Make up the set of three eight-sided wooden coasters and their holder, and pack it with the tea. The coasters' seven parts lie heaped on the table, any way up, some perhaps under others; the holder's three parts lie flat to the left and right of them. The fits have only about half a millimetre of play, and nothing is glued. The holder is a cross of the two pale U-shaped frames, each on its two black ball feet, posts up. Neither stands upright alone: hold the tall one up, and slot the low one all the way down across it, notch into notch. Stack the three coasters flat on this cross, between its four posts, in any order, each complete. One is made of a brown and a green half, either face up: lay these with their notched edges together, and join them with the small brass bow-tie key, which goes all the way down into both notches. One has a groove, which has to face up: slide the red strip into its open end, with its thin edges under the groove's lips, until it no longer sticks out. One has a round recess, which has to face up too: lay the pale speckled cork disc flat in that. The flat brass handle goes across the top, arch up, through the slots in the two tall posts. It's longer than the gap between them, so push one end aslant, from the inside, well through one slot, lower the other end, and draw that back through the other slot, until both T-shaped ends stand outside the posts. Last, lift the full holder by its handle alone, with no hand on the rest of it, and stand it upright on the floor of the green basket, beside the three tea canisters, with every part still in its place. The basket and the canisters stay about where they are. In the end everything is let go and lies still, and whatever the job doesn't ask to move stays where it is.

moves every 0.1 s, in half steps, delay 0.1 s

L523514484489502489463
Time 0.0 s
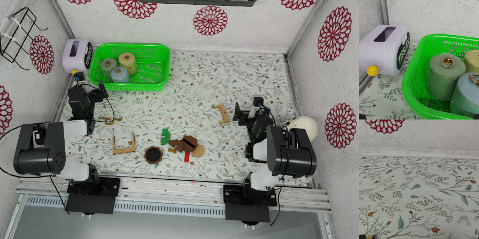C562 R570701376500519598600497501093 L402693399482521596598499519094

L546528468476506476463
L544524471478504478479
L551522462476506472500
L557530456469504466500
L549526460474504470500
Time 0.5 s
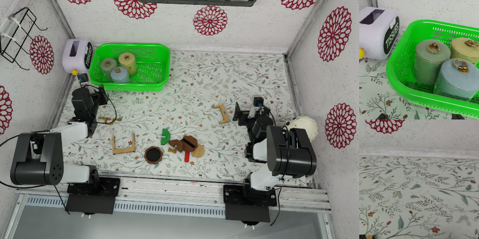C562 R570701376500519598600497501093 L411697393490534593598488515057

L555520460474504468500
L561520457471504464500
L554512466476504470500
L555506464476504468500
L559506461473502466500
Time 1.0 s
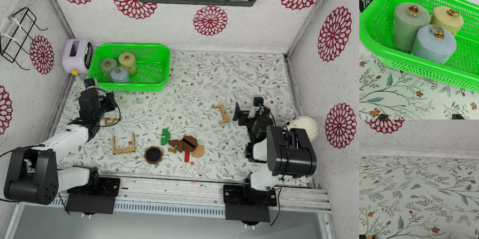C562 R570701376500519598600497501093 L422700385499549587595474515057

L575510452469504462500
L578510448467502462500
L576514444463498465500
L576514442459494467500
L557510454468492474500
